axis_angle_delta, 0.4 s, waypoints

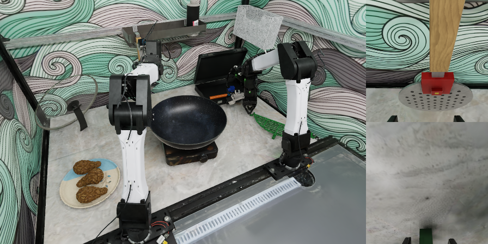R 337 -378 30, -8 -15 -99, 75 -66 4, 30. L 563 95 264, 93 4 -36, 4 -100 -2, 47. Camera -291 292 665, 70 -32 -64, -42 -91 -1

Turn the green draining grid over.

right position: -0.8 -0.3 -1.4; rotation: 0.18 0.98 -0.01 1.9; gripper: 3.1
left position: -1.6 -1.4 3.0; rotation: -0.37 -0.88 -0.28 5.6; gripper: 4.6
